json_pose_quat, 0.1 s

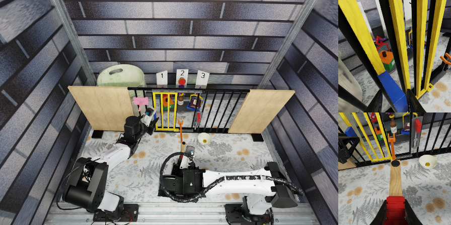R 172 2 212, 88 0 -48, -9 -98 -16, 23. L 412 139 199, 83 -52 -21, -55 -81 -19, 34. Camera -128 70 886, 64 -1 -77, 0 -100 1
{"right": {"position": [0.172, 0.002, 0.212], "rotation": [0.047, -0.857, 0.080, -0.507], "gripper": 0.023}, "left": {"position": [0.412, 0.139, 0.199], "rotation": [0.113, 0.725, -0.285, 0.617], "gripper": 0.034}}

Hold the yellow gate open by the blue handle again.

{"right": {"position": [0.157, -0.022, 0.186], "rotation": [0.078, -0.849, 0.093, -0.514], "gripper": 0.000}, "left": {"position": [0.416, 0.133, 0.205], "rotation": [0.098, 0.726, -0.268, 0.626], "gripper": 0.033}}
